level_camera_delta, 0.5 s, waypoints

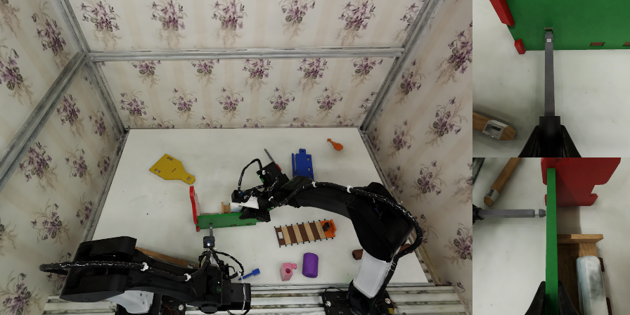R 23 799 413, -70 71 -6, -8 0 100, 11. L -75 831 267, -6 69 72, 100 0 9, 20. Camera 875, 0 77 64, 100 0 0

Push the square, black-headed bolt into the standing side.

R506512496497501496489 L498500510500500500488
